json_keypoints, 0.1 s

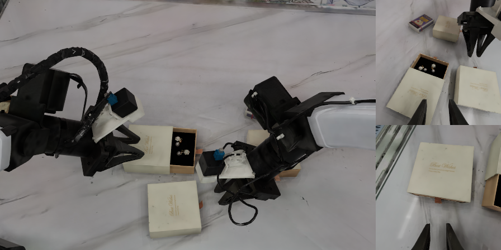R 183 -36 44, -27 59 -77, 94 34 -7, 22. L 232 128 106, 27 -76 -59, -93 -37 5, 30. Camera -111 9 707, 55 4 -83, 8 -100 1
{"right": {"points": [214.8, -106.0, 135.9, 163.0, -42.9, 45.4, 202.9, -28.5, 42.6]}, "left": {"points": [200.0, 219.7, 177.0, 208.9, 119.0, 107.5, 255.6, 137.6, 104.8]}}

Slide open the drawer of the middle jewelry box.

{"right": {"points": [209.8, -96.5, 136.3, 154.0, -28.9, 51.4, 193.5, -11.3, 50.6]}, "left": {"points": [185.0, 207.2, 182.6, 185.5, 110.9, 106.8, 234.0, 124.5, 106.5]}}
